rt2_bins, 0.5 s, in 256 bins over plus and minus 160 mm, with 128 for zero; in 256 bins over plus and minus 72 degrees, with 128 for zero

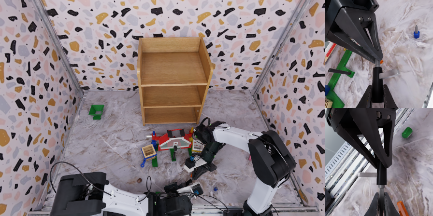R 154 -93 80, -56 43 -71, 78 57 -27, 6. L 117 -44 81, 65 -54 -54, -76 -47 -45, 15. Camera -127 69 883, 64 -3 -77, -2 -100 2

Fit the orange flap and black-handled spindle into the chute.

0 129 127 128 129 128 128 174 128 128 128 128 129 127 248
